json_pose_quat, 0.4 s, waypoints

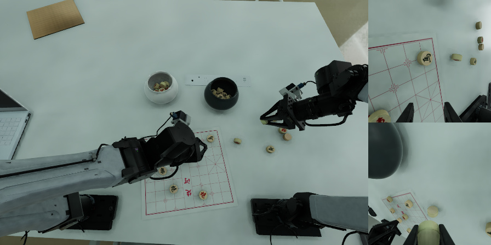R 275 -266 96, 9 58 -81, -37 -74 -56, 25. L 181 -47 71, 29 -64 -71, -5 -76 65, 36. Camera 58 -3 561, 40 1 -92, 2 -100 -1
{"right": {"position": [0.275, -0.266, 0.096], "rotation": [0.306, -0.932, 0.193, 0.016], "gripper": 0.025}, "left": {"position": [0.181, -0.047, 0.071], "rotation": [0.348, 0.925, 0.026, 0.147], "gripper": 0.036}}

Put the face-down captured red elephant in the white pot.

{"right": {"position": [0.275, -0.259, 0.103], "rotation": [0.329, -0.925, 0.189, 0.011], "gripper": 0.014}, "left": {"position": [0.170, -0.046, 0.062], "rotation": [0.355, 0.922, 0.038, 0.146]}}
